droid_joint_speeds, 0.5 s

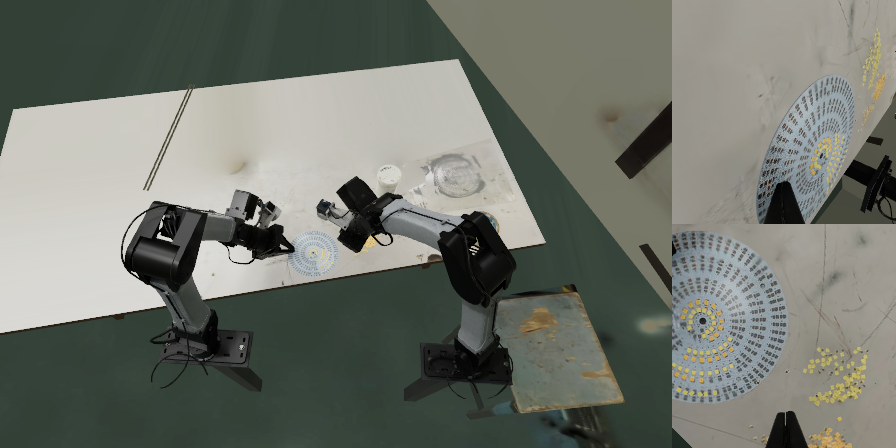R joints 43 109 72 -32 -6 -21, 297 -10 49, 18 31 -94, 90 -44 3, 3. L joints -12 100 37 -8 43 -25, 270 139 14, 11 -71 -70, 5 -70 72, 0. Camera -182 4 1000, 48 1 -88, 6 -100 2

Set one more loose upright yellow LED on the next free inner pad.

[0.19, 0.00, 0.00, -0.04, 0.32, 0.82, 1.00, 0.00, 0.00, 0.00, 0.00, 0.00, 0.00, 1.00]
